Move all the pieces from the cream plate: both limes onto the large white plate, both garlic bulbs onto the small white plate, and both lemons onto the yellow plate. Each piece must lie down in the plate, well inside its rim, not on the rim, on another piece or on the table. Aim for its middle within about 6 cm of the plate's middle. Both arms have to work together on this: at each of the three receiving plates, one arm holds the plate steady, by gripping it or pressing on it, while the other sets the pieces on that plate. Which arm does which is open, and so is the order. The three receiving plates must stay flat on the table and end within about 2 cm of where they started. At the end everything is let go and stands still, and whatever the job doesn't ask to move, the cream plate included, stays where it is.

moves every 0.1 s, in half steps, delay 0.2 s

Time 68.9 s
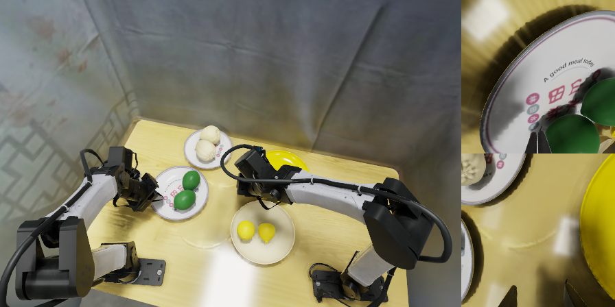C557 R510698346475586544596527502034 L447706339543588521564454561000

R545480504487502520488 L517438524528520510500
R543482502486500518488 L521444523530520510500
R549484501484500518490 L529448518528522512500
R562484508483502521492 L536448513528526512500
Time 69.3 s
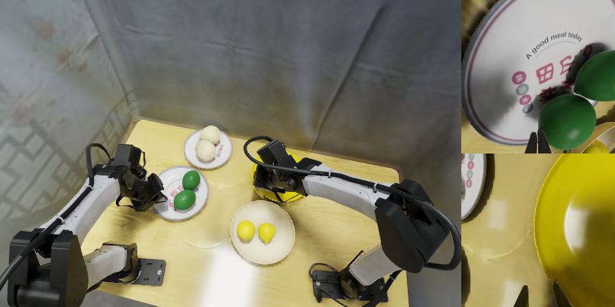C557 R522699350473588539594534490016 L451702336541589519573455551000

R543480504489498520495 L527452519525518509500
R539480503489498520500 L529452518525516509540
R545480504489498520500 L534454515525518509540
R558482512487502522500 L542454512525520509540
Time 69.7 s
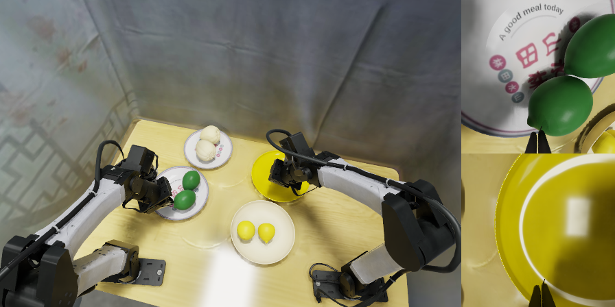C557 R534700353471590533590537479000 L457701333538591517583458537009

R540478511491498519500 L533454520523514507530
R536480511491498519500 L533454520523514505519
R541480519491498521500 L539454519525516507505
R553480531491502521500 L546456512523520507500
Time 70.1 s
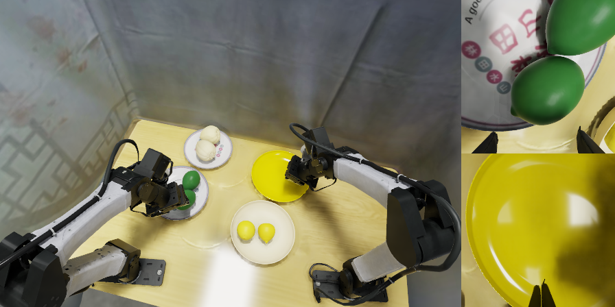C557 R546701354467591526586540468000 L462700329534593515590463524066

R534476530495498519500 L539458517521512503500
R505472524502494516500 L548460512523518507500
R486470516508490513500 L561460504524526511500
R482470513508490511500 L577460500526534513500
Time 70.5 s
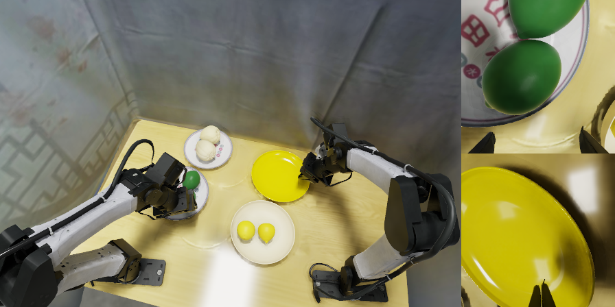C557 R556702356464591520581541459000 L467700326530594516594468510069

R484472514507492509500 L579460499526534513500
R486472514507494509500 L578460497526534513500
R486472514507494507500 L580460497526534513500
R487478512507494507500 L584460497526536511500
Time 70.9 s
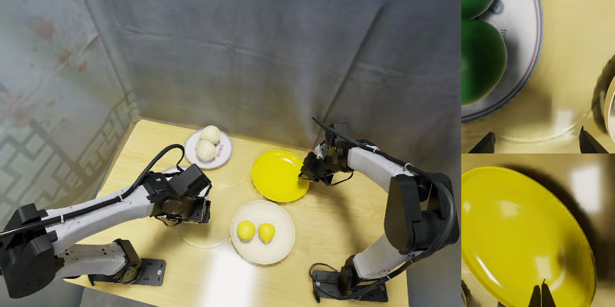C557 R556702357461590519581543461000 L477700321523596515597479485069

R491486507505496503500 L586460494526538511500
R494492503 L588460492525540509500
R498494500 L592460492525540509500
L588462492523538509500
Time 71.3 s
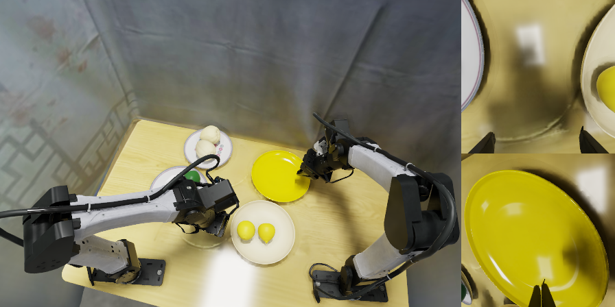C557 R555699358458589521581546463000 L488699315515597518592493462069

L580462495521534505500
L571464500518530502500
L555464507514520496500
L551464507512516496500
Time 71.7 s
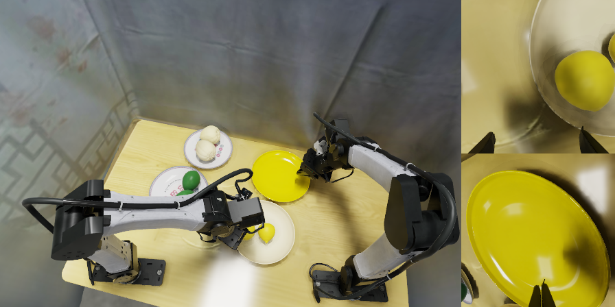C557 R555699358458588521581547464000 L498699310509597522582506443069

L549464505511516494500
L553466503511516494500
L547466504509514495500
L547468506509512493500
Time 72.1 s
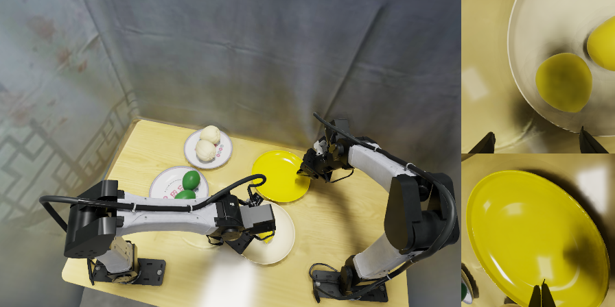C557 R555699358458588521581547464000 L502699309507597524577511437069

L545468506509512493500
L545468504509512493500
L543466504507510493500
L539468507507508491500
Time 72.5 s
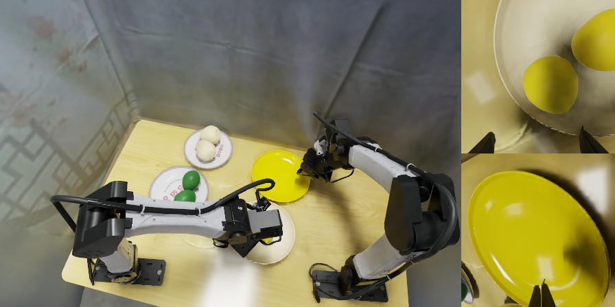C557 R555699358458588521581547464000 L505699308505596526572515432069

L536468511507504489500
L532468512504504487500
L532468512504502487500
L532468510504502487500
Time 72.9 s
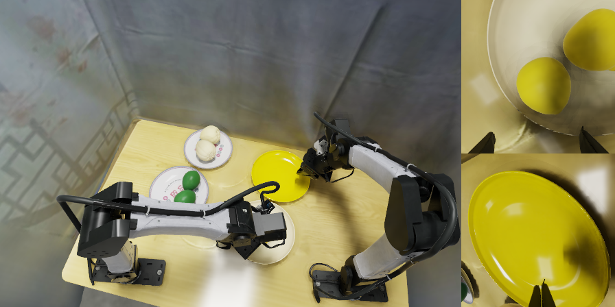C557 R555699358458588521581547464000 L506698307504596527569517430069

L530468510504500487500
L523474509505500489500
L513484506503500494500
L507490505
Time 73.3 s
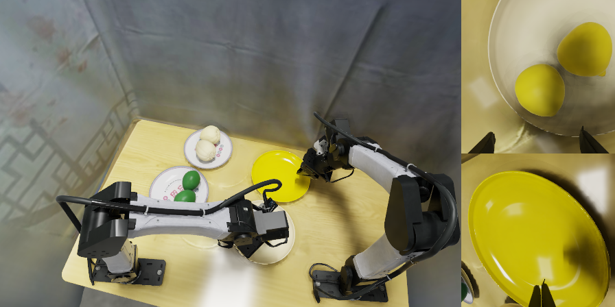C557 R555699358458588521581547464000 L508696308507596528569515429069

L505492503
L502494502
L502494500
L502494500
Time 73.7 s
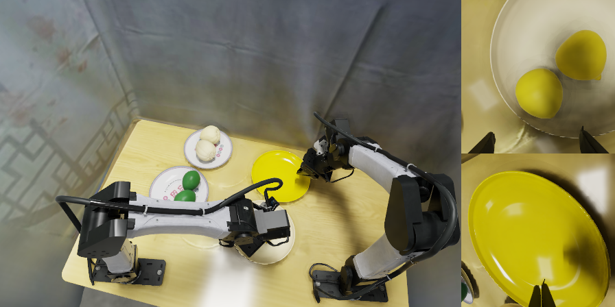C557 R555699358458588521581547464000 L509695308508595529569515429069

L502494500
L502494500
L502496500
L502496500
L502496500
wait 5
R496524499 L506522511500510500500
R490548497 L511544523500520500500
R491566493 L499566524499520506500
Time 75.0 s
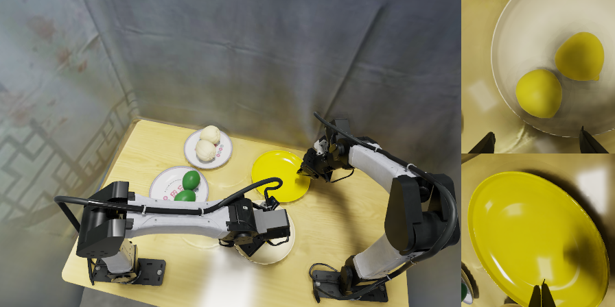C557 R555699358458588522581547464000 L511694308510595529569514429069

R492576485492500499500 L478586519496514517500
R494576483488498500500 L475584509495508519500
R494570483488498500500 L474582504493506519500
R494558485490498499500 L474572500493504519500
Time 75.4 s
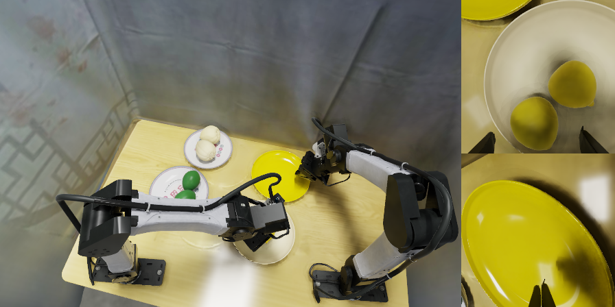C557 R554705360458587526580549465000 L515698313519593531565512425069

R494552485492498499500 L473564498492504517500
R494542485492498499500 L473558494492502517500
R494536485492498499500 L471552494492502517500
R494530487492498499500 L473550492492502515500
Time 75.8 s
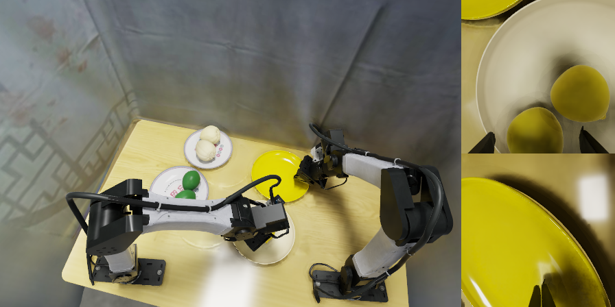C557 R554710360458587525580548465000 L516703314518593531564513424069

R492528487492498499500 L473548492492502515500
R494528487492498499500 L471546492492502515500
R494528487492498499500 L473546492492500515500
R494522489494498501500 L477538493494500513494
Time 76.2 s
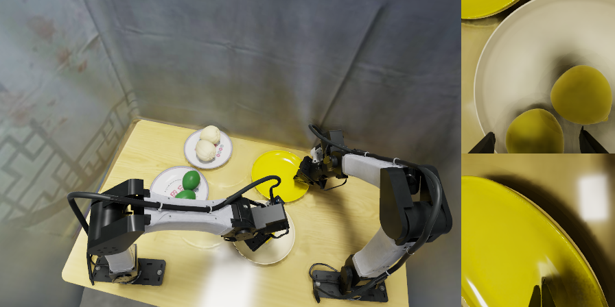C557 R554711359458588525580548464000 L515704314517594531564513424069

R497518490 L487522496495500507494
R496518488494498499500 L494508499496500503488
R498518488494500499500 L498502500498500500488
R498516488494500499500 L500500498500500500488
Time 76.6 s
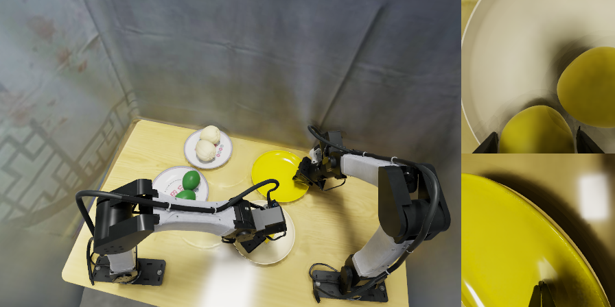C557 R554712359458587524580548465000 L512709313512595528563514423061

R498516488494498499500 L500500498500500502488
R498516486494498499500 L498500500500500502488
R498516486494498499500 L500500500500500500488
R498516486494498499500 L500500500500500500494
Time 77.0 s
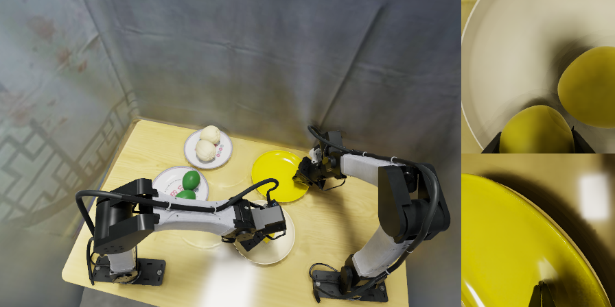C557 R554712360458587524580549465000 L512709313512595527563514423053

R498516486494498499500 L500500500500500500494
R498516486494498499500 L510488501500500502494
R498516486494498499500 L519474504500500500504
R498516486492498499500 L525456505
